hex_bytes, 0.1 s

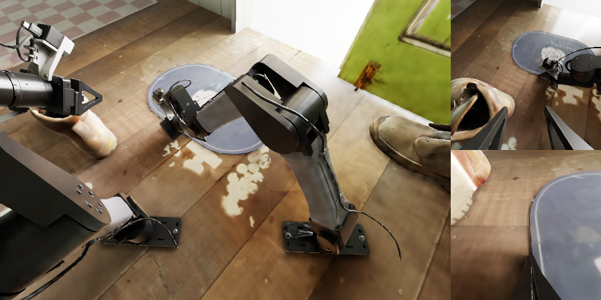R -209 533 436, -62 62 48, 66 7 75, 0. L -323 308 339, 23 71 66, 95 -1 -32, 58. Camera 546, -2 85 52, 100 3 0

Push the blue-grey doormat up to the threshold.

7E98838017DF7F1804FFF8008008008008008005D6
